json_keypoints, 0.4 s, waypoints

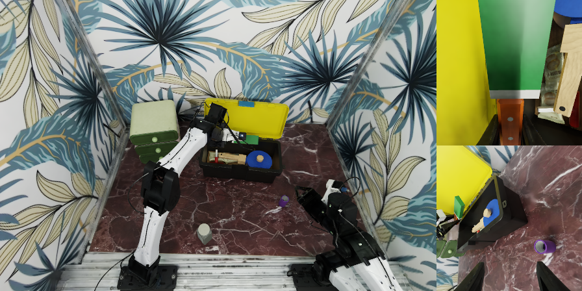R 232 -247 187, 84 22 -50, -27 -64 -72, 57. L 513 29 173, 51 -32 -80, -82 10 -56, 21. Camera -102 68 904, 61 -2 -79, -1 -100 1
{"right": {"points": [131.1, -272.9, 246.9, 241.9, -222.5, 214.4, 221.2, -271.5, 158.8]}, "left": {"points": [452.6, 67.9, 268.8, 496.4, 31.3, 161.2, 530.4, 27.1, 184.4]}}

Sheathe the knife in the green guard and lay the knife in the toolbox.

{"right": {"points": [131.0, -273.0, 246.8, 242.0, -222.4, 214.6, 221.1, -271.9, 158.4]}, "left": {"points": [459.1, 64.2, 252.7, 504.3, 29.3, 146.6, 521.4, 27.0, 156.6]}}
